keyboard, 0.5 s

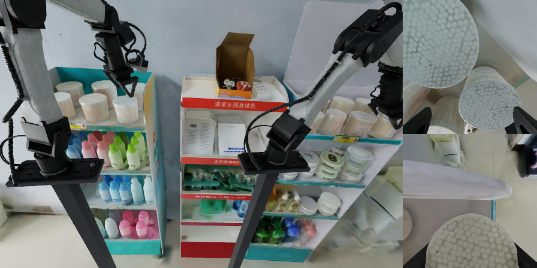R 736 336 633, 49 87 -1, 1 -1 -100, 77. L -273 302 701, 7 99 13, 70 5 -71, 93. Camera 408, 4 57 82, 100 -6 0

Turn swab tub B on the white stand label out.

R> a1 r1 w1 k1 e18 x5 L> d1 k2 q33 l4
